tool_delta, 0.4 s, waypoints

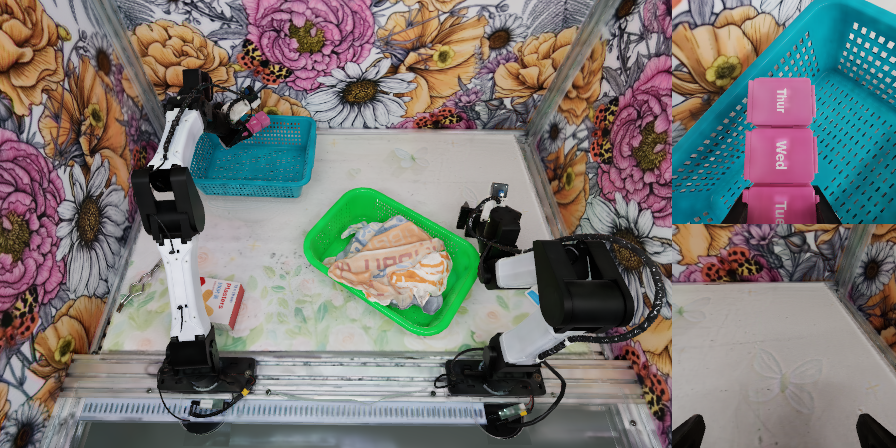R 372 789 563, 22 33 92, 98 -7 -20, 92. L -247 732 780, 39 74 55, 64 22 -74, 33. Camera 888, 0 84 55, 100 0 0

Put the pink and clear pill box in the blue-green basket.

R500500500 L466502564493496500495
